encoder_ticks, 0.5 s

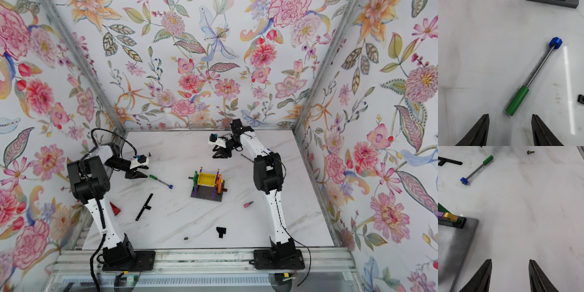R joints 15 141 125 -57 -48 -67, 483 -43 107, 0 77 -64, 100 0 0, 42. L joints 20 129 95 -67 42 108, 401 328 52, 9 -68 -73, -99 -11 -3, 49. Camera -120 -61 901, 64 0 -77, -1 -100 0
2221,3657,3474,1404,1505,1286,42,2272,3517,3134,1287,2530,3274,49

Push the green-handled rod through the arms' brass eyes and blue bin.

2221,3657,3472,1403,1506,1286,42,2277,3521,3139,1268,2523,3280,49
